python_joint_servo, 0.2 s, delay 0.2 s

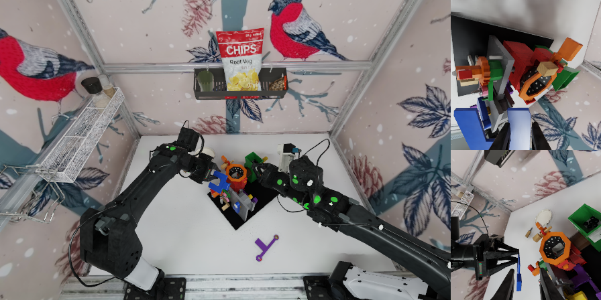R joints 43 68 56 -8 6 48, 310 -47 282, 75 57 -34, 20 -69 -70, 28. L joints -20 94 84 -52 30 -81, 344 98 195, 21 -60 -77, 75 -41 52, 22. Camera -51 62 798, 65 0 -76, -1 -100 -1
right.servo_j([0.747, 1.192, 0.985, -0.136, 0.106, 0.846])
right.gripper.move(0.028)
left.servo_j([-0.341, 1.639, 1.457, -0.901, 0.522, -1.420])
left.gripper.move(0.022)

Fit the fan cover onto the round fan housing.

right.servo_j([0.748, 1.203, 0.977, -0.153, 0.112, 0.834])
right.gripper.move(0.029)
left.servo_j([-0.393, 1.777, 1.635, -0.859, 0.609, -1.738])
left.gripper.move(0.000)
